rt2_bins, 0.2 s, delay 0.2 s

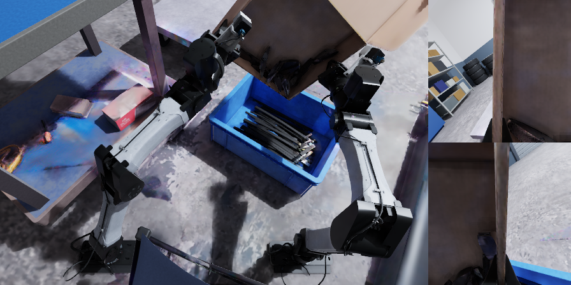R 477 -371 381, 99 -6 -11, -11 -81 -57, 5. L 510 -50 481, 95 -25 19, -10 -81 -58, 6. Camera -92 -16 884, 51 -1 -86, 0 -100 1

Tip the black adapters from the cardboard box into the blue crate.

0 120 126 132 124 104 117 255 124 129 131 123 104 118 255
